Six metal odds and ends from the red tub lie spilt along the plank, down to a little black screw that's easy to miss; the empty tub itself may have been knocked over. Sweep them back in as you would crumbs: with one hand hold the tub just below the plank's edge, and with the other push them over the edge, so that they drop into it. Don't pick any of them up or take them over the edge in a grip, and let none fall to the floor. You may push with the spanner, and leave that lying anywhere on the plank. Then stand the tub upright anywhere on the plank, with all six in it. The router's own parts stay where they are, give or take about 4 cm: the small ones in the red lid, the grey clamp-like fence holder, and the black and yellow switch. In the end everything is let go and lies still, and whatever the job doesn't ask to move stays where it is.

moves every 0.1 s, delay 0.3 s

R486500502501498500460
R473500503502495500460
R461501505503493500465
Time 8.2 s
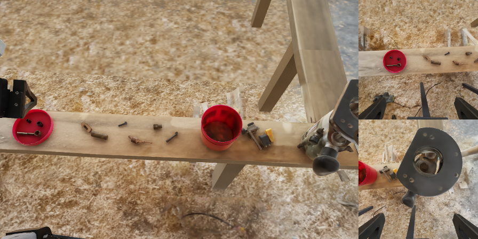C565 R590617296508588547599499485092 L411621320504590543599500490092

R457499505505494501485
R458497505506495501493
R474496503506499500500
R476498505506499500500
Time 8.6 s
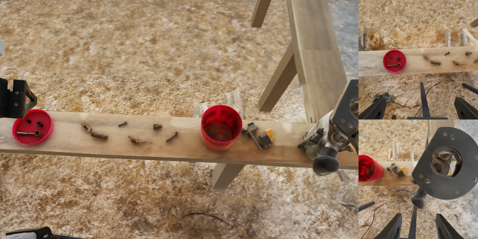C565 R578619298502588547600500496039 L411621320504590543599500490092

R473500507506499500500
R463502510507496501500
R474499508506498501500
R476500509507499501500
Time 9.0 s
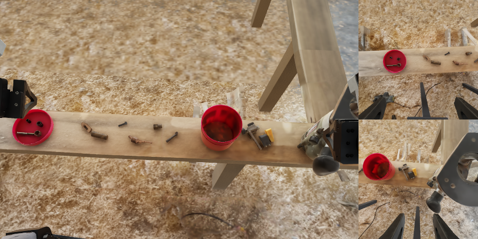C565 R567620300499587549600500503039 L411621320504590543599500490092

R473501511507498501500
R464506513507496501500
R474502511506498501500
R476504514507498501500
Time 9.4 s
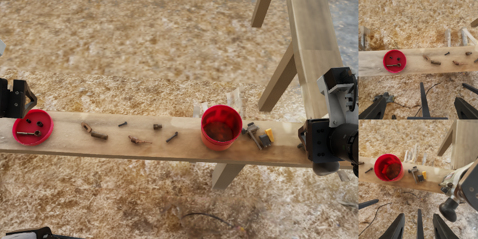C565 R555623302494586551599500512039 L411621320504590543599500490092

R474508517506497501500
R465515519506494501500
R473510516505496501500
R474511518506496502500
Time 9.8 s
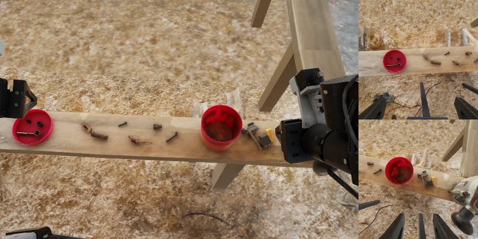C565 R547625304490584554598500518039 L411621320504590543599500490092

R473512520507496502500
R466518522507493502500
R474513518505495501500
R474514519506495501500
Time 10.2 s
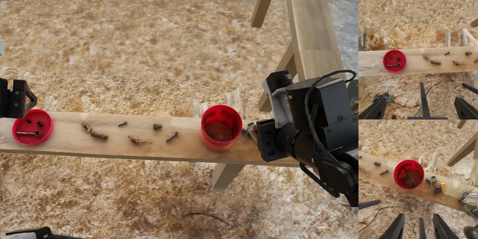C565 R538630308485582555597500526039 L411621320504590543599500490092

R472514520508493502500
R468520520507491502500
R467526522507489501500
R466526523508487502500
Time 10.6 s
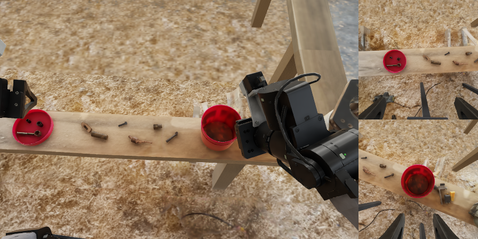C565 R530636312481581556595500532039 L411621320504590543599500490092

R469522520508488503500
R470522519508487503500
R472520518509487504500
R474520516508487504500
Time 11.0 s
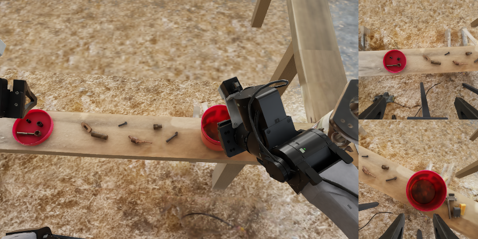C565 R522647317477580556591498541039 L411621320504590543599500490092

R478513512507489504500
R481509510506490504500
R484507509506491504500
R486509507505491503500
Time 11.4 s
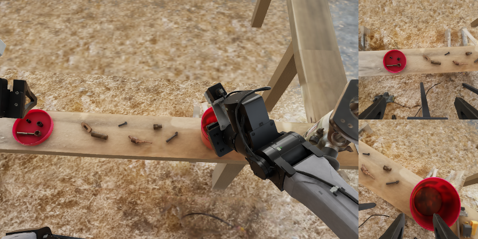C565 R517656321471577557587496550039 L411621320504590543599500490092

R488511506503492503500
R489509505503493503500
R490508505503494503500
R491508505503494503500
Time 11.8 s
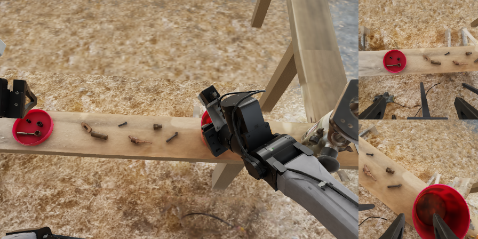C565 R514658322467575558584495555039 L411621320504590543599500490092

R492508505503494502500
R493507504502495502500
R495504504502496502500
R496502503501497502500
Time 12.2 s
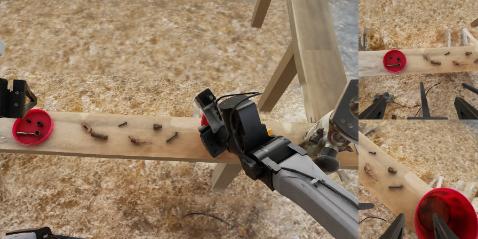C565 R513661323464573557581495558039 L411621320504590543599500490092

R497502503501498502500
R497502502
R497502502
R497502502
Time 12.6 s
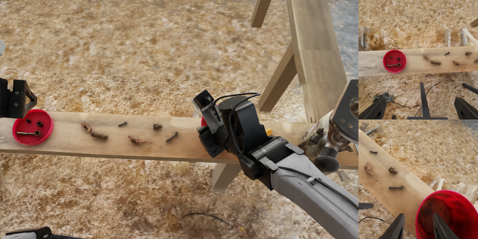C565 R512662323462573557580494560039 L411621320504590543599500490092

R498503501
R499502501
hold
hold
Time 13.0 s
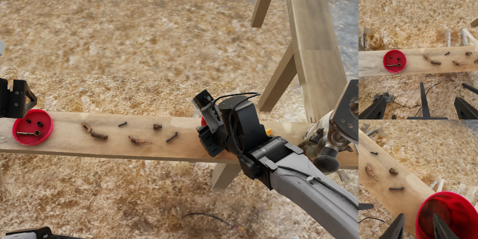C565 R512662324461572557580495560039 L411621320504590543599500490092

hold
hold
hold
R502507500
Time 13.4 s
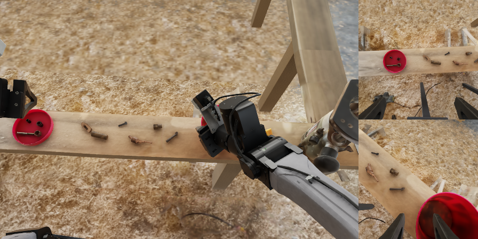C565 R511662324460572557579495561039 L411621320504590543599500490092

R504515499
R505523499
R505527500
R502521502
R499514503
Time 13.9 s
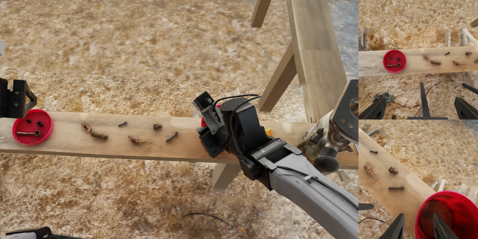C565 R513667323461573557579496561039 L411621320504590543599500490092

R498505504503500502500
R497501504503500502500
R498499503502500501488
R499500502501500501488
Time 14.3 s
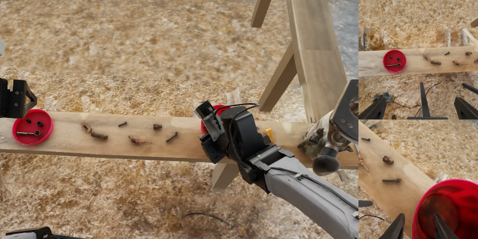C565 R514674323461573556580496561039 L411621320504590543599500490092

R499500501501500501483
R500501500500500500489
R500501500500500500488
R500501500500500500493
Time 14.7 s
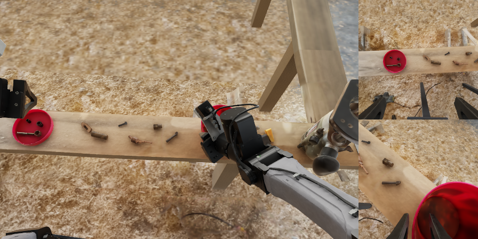C565 R513674323460572557579496561020 L411621320504590543599500490092

R500502500500500500493
hold
R500502499499500500492
R500503499499500500493
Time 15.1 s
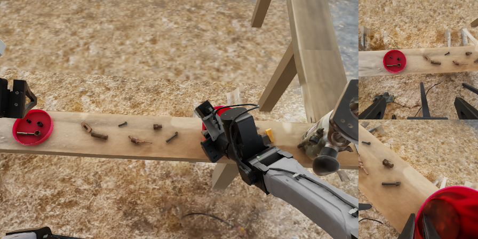C565 R513674324460571558579495561008 L411621320504590543599500490092

R501500499499500500493
R501498499
R500490499
R501483499
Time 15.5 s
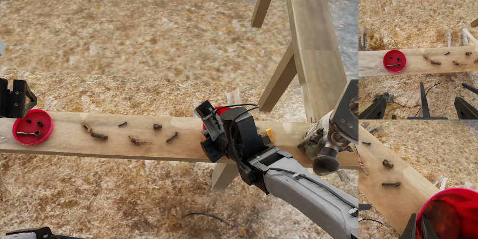C565 R513674324460571558579496561008 L411621320504590543599500490092

R500474499
R500466499
R500467499
R500469501
R499472502504500502493
R499474503504500502493
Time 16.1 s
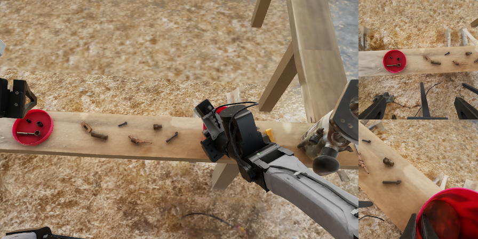C565 R513672323461574555579496561008 L411621320504590543599500490092

R498473504504500502493
R498473504505500502493
R497475505505500502493
R498483503504500502493
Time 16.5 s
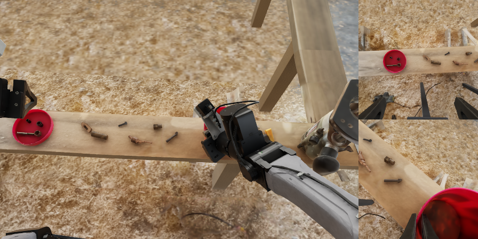C565 R514671322461575554579497561008 L411621320504590543599500490092

R499494501
R500502499
R500503499
R500503500
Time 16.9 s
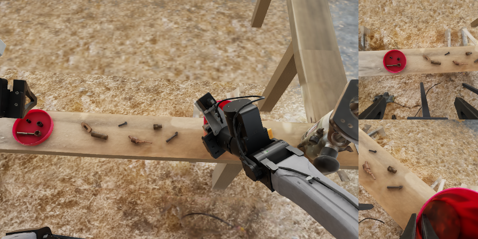C565 R513665324460571558579496561008 L411621320504590543599500490092

R500502500
R500502500
R500502500
R500502500
R500502500
R500502500
R500502500
R500502500
R500502500
R500502500
hold
R500502500
hold
R493501489500497499493 L504506501501504500460
R486499478500495499493 L508513503503508500460
R480499467500492499493 L512519505505512500460
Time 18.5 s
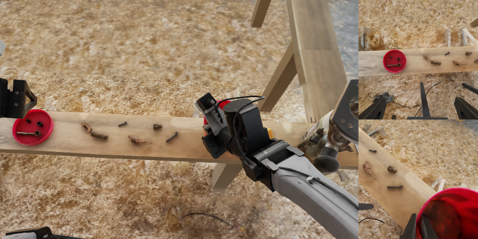C565 R513665323460571557579496561008 L411621320504590543599500490083

R477496460501490499493 L516516506508516499460
R478493459502491500493 L520511508511519498460
R487494471501495500493 L518503509511516498476
R487497471501495499493 L518504509510517498494
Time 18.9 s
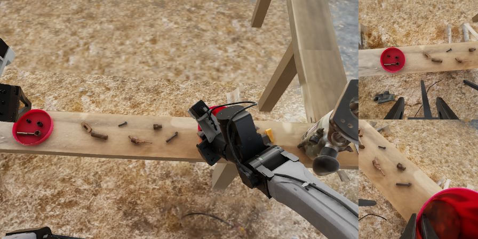C565 R507666316455572553574496567008 L411629319506592540599500485024

R486499470500495499493 L519506510510518498500
R482500462500493499493 L522511508509520498500
R487498471500495499493 L519505506508517498500
R489500472500496499493 L519503507509517497500
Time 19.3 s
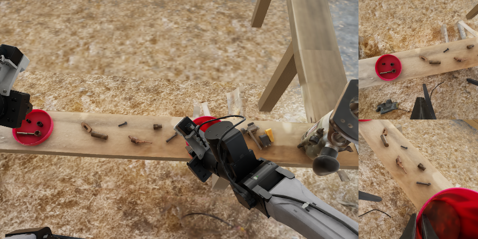C565 R500664306450571550567495574008 L414634321512589543596501472000

R488502471501496499493 L519504508510518497500
R483504464501494499493 L520510507509520497500
R487502472501496500493 L518506505508517497500
R486505479502497501493 L518504506508517497500
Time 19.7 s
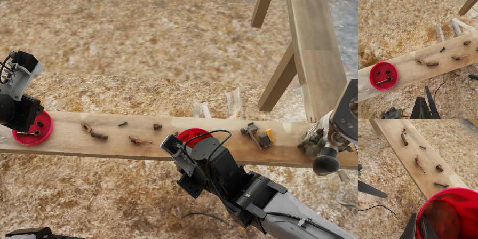C565 R493664297446571545559494581008 L417639323518588544592501460000

R484510482502497501493 L519505507508519497500
R478516479503495501493 L520511506507521497500
R481514484502496501493 L517508505506517497500
R483523490501496501493 L517510506505518496500
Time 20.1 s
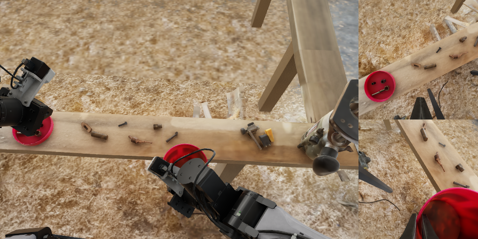C565 R486667286442572539550494587008 L420644324526586544585502447000

R483529494502496501493 L518512507505519496500
R479536491502493501493 L519516507504521496500
R478540490502490501493 L518518506504522496500
R477538492503489502494 L518517506504522496500
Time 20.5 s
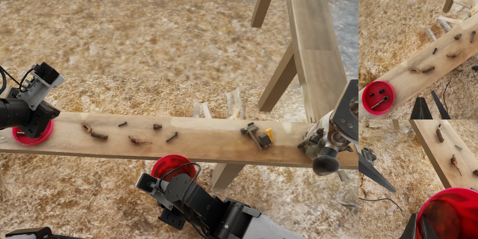C565 R481673282440571535545494589008 L423647325531585543577503437000

R477535495503489503493 L518516505504522496500
R476535495503488504493 L517515504504522496500
R475535495503488504493 L517515504503522496500
R474536496503487504493 L517515503503522495500
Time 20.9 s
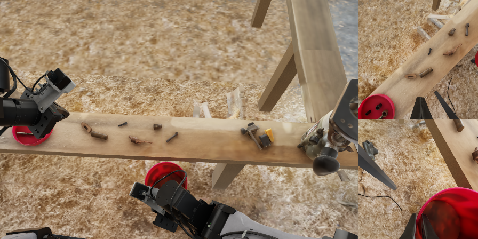C565 R475687280439573530537492593008 L426654327539585537565503424000

R478522497503490504494 L515510501503517495500
R471516501503493506494 L515508501503517495500
R463513505503495507493 L515508501503518495500
R458521507503497506494 L515513501501520495500
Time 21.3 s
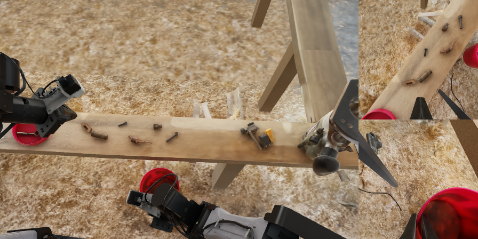C565 R472702278438575524527492596008 L428660329545584530552503414000

R470518503501498504494 L514508501501516495500
R471517504501498503494 L514504503502516495500
R466515508501499503494 L515501504503518495500
R457518512501500503494 L516504505502520495500
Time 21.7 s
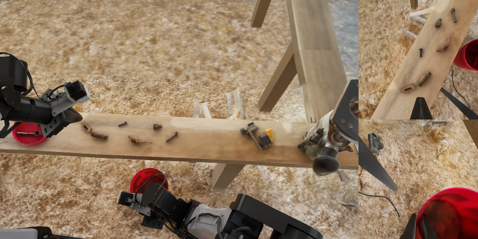C565 R463709280435573523524491597008 L430665329549584522540501408000

R469515507 L515501502501516495500
R472511507 L515501499500517494500
R471508510 L515501498499518494500
R462508515 L516505498498520494500
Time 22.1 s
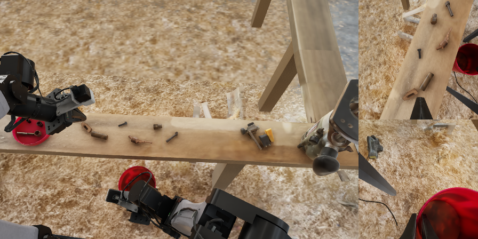C565 R451713284432570523523490597008 L431669332551584517526504403000

R475511509498501497494 L515503495497516494500
R479514507497501495494 L516502493497516494500
R481517506497501494494 L515500493496516494500
R476515508497501495494 L515501494496516495500
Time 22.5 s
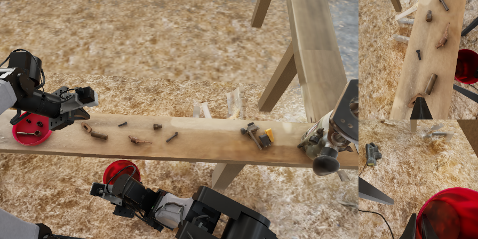C565 R439710289429566524523489597008 L432673334553584511513504401000

R479513506497501495494 L514502493495514495500
R489515501497501495494 L513500490495511495500
R492515500497501495494 L512499490495511495500
R493515500497501495494 L512499491495511495500
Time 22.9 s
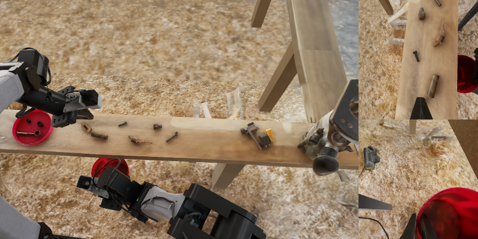C565 R431710294430567524523489597008 L433676335554584504500505400000

R492514500498501496494 L512500492494511495500
R493514499498501496494 L511500491494510495500
R495514498498501496494 L511499489493509495500
R495514499498501496494 L510498489493508496500
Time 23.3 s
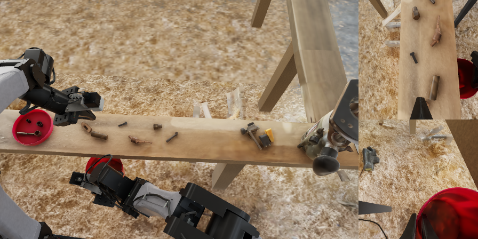C565 R427710296430568524523490597008 L434677336554584500492505400000

R495514499498502496494 L510498489493508496500
R495514500498502496494 L510498489494508496500
R497514499498502496494 L509498488493506496500
R500514497498501496494 L509497488493505496500
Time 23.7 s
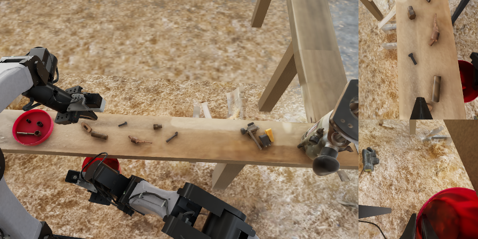C565 R425710296430568524523490597008 L435679336554584496486504401000

R502514496498501496494 L508496489493503496500
R502514496498502497494 L508495489494503497500
R502513497498502497494 L508495489494502497500
R501513497498502497494 L508495488494502497500
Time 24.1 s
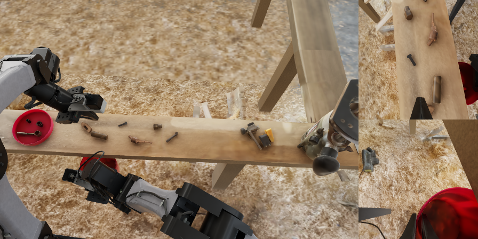C565 R424710297431568523523490597008 L435679336554584494482504402000

R502512497499501497494 L507495489494502497500
R502508498 L506496491494501497500
R501504499 L504497493496500497500
L503498495497500498500
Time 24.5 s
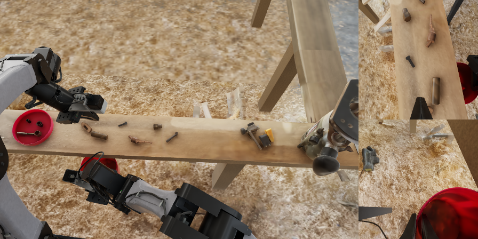C565 R424713296432570522523491597008 L436679335554583490480502402000

L502499497
L501500498
hold
hold
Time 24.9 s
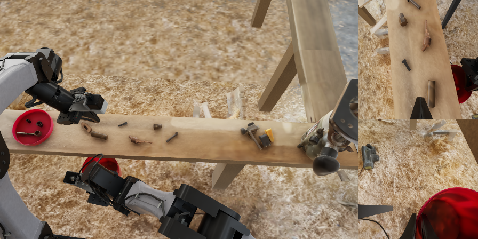C565 R424714296433571523523491597008 L437678333556582488480499402000

hold
L500511505500502500500
R499499499 L499521509501504500500
R499499498500499500494 L499526511501506500500
R498499497500498500494 L499524512503506500500
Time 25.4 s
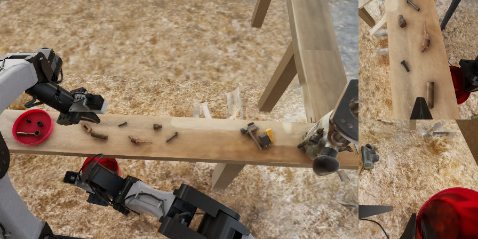C565 R424714296433571523523491597008 L437678333556582487480498402000

R498500497 L499523513505505500500
R498500497500497500494 L499524512506503501500
R499501497 L499525511506502501500
R499501497500497500494 L498526509506501501500
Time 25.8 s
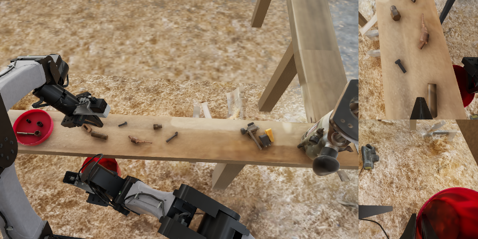C565 R423714296433571523523491597008 L437687334556580481475494403000

R500501496 L498521503504501501500
R500500497 L497517498503500501500
R499500497 L497511492
R499500497 L496509487
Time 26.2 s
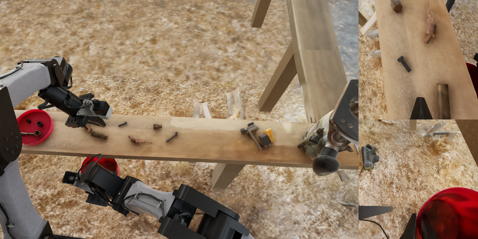C565 R423714296433571523523491597008 L438692336556581482474497404000

R499500496 L494505480503500502500
R499500496 L490505472503501503500
R499500497 L488505468503501504500
R500500497 L486505468503501505500
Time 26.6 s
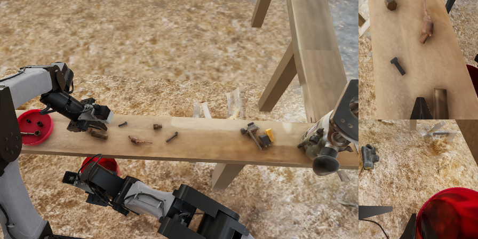C565 R423714296433571523523491597008 L439694332559579482474497403000

R500500498 L485505469504500506500
L483505469505500506500
L483505474505500506500
L484504478505500506500
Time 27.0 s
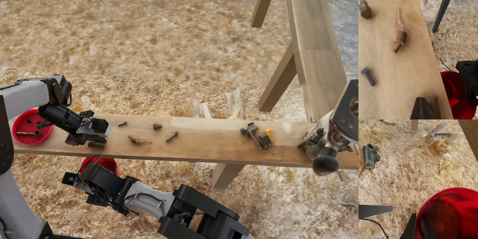C565 R423714295432570521521491597008 L439694321560578480473496404000

L486499488505500506500
L487494493505500506500
R499497501 L489482505506500505500
R499497502 L490473510505500505500
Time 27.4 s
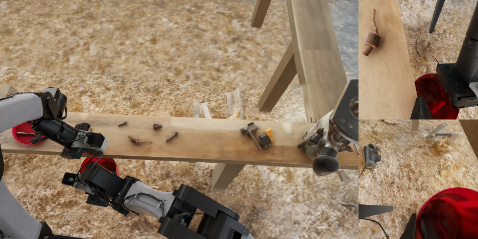C565 R423714294433571520520491598008 L437694312559578479473495404000

R499497502 L488475523503497501500
R499497501 L486480536502494498500
R499497501 L486488533500493496500
R500498501500499500494 L488497531497492492500
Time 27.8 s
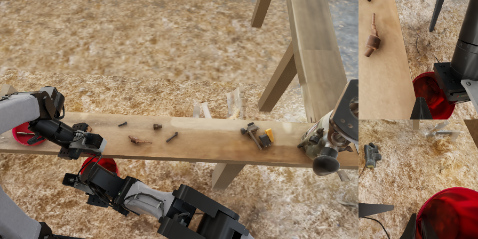C565 R423714294433571520520491598008 L437689315558579482472499404000

R500498501500497500494 L490499531495491490500
R500498501500497500494 L491497530497491490500
R500498500500495500494 L491496534498489487500
R500498500500494500494 L492496534497488485500
